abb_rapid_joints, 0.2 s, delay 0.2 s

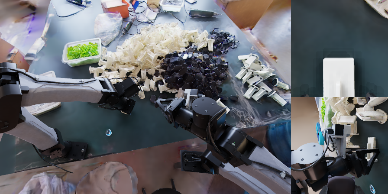R joints 46 30 21 -13 -3 88, 173 -105 182, 59 71 -38, -24 -29 -93, 26. L joints -53 100 57 -36 -9 -35, 226 65 20, 25 -4 -97, -29 -96 -3, 59. Camera -42 -83 622, 48 8 -87, 9 -100 -4
T_ROB_R: MoveAbsJ [46.0,29.6,20.8,-12.6,-3.3,88.1], vmax, fine, tool0;
T_ROB_R: g_MoveTo 26.5;
T_ROB_L: MoveAbsJ [-53.1,100.0,57.0,-35.5,-9.2,-35.0], vmax, fine, tool0;
T_ROB_L: g_MoveTo 59.3;

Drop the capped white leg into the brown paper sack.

T_ROB_R: g_MoveTo 16.4;
T_ROB_L: MoveAbsJ [-52.4,100.3,56.3,-32.3,-9.1,-34.8], vmax, fine, tool0;
T_ROB_L: g_MoveTo 60.4;
